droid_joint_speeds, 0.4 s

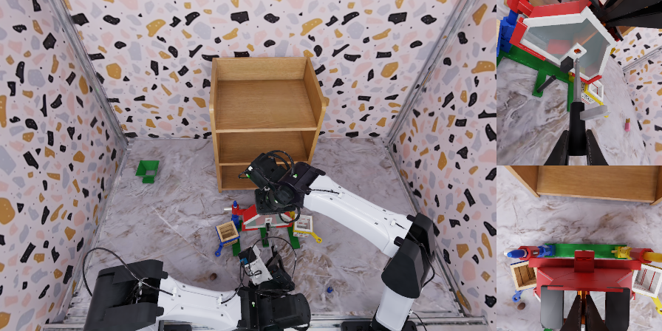R joints 52 104 100 -62 12 43, 302 -11 194, 39 9 -91, 12 -99 -5, 3. L joints -88 90 46 -5 -60 -95, 163 -23 138, 90 -25 -36, 7 -73 68, 15. Camera -127 69 883, 64 -3 -77, -2 -100 2

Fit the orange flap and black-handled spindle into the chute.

[0.00, 0.00, 0.00, -0.01, 0.01, 0.00, 1.00, 0.07, -0.03, -0.06, 0.19, 0.06, 0.15, 1.00]
